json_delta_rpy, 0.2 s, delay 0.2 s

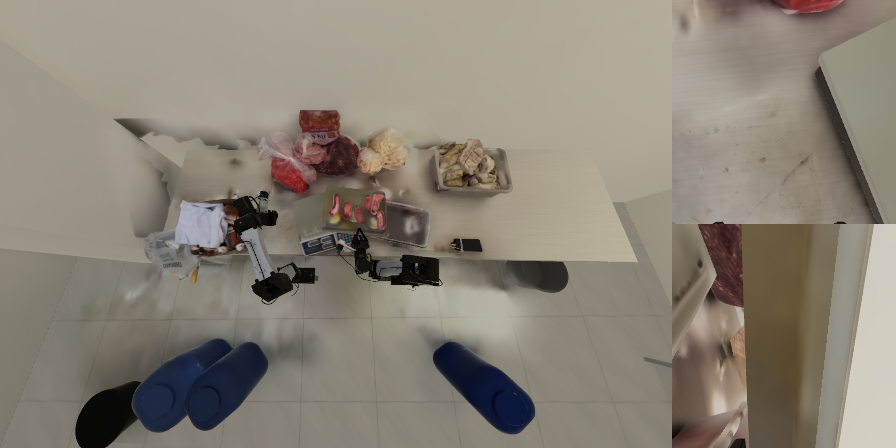R 207 -22 180, 100 6 -1, 2 -21 98, 33. L 275 399 230, 48 -6 -87, -11 -99 1, 50. Camera -30 58 1085, 29 3 -96, 1 -100 -3

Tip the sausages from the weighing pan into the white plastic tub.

{"right": {"position": {"x": -0.1, "y": -0.7, "z": 1.1}, "rotation": {"roll": 0.3, "pitch": 0.0, "yaw": 0.0}, "grip": 0.00}, "left": {"grip": 0.53}}
